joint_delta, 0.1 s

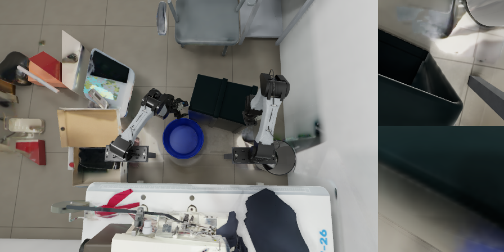R joints 154 199 99 49 36 35, -329 -37 340, -20 75 -63, 96 26 2, 89. L joints 174 158 49 16 15 73, -220 378 455, 9 26 -96, 97 19 14, 0. Camera 18 -6 1705, -16 0 -99, -2 100 0

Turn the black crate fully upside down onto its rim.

R473517531499482472501 L499494487507514727501
